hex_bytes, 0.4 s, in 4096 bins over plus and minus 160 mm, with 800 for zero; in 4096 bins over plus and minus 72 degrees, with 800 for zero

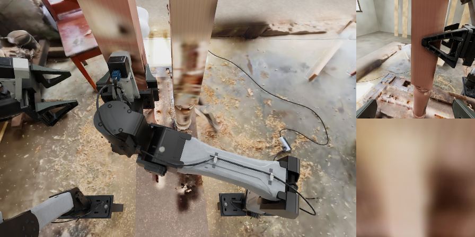R -109 356 292, -7 0 100, 100 2 7, 76. L -264 392 264, 91 11 39, 39 -2 -92, 92. Camera 728, 0 90 43, 100 0 0

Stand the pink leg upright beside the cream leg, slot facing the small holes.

7EF7FA8057FE7FE80B000800800800800800800005
